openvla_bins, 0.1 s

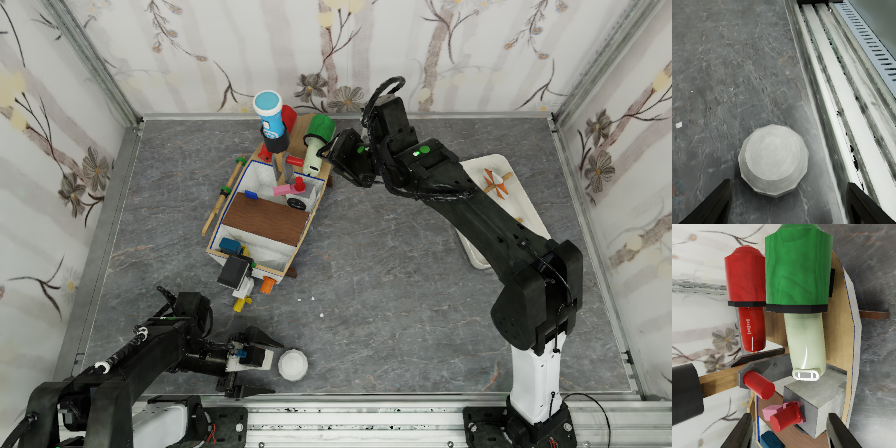R -11 -125 795, -64 -12 76, 64 48 60, 47. L -123 276 776, 85 34 40, -15 89 -43, 80. Camera 858, 0 -45 -89

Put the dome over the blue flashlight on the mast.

128 128 128 128 128 128 119 130 129 129 128 128 128 203
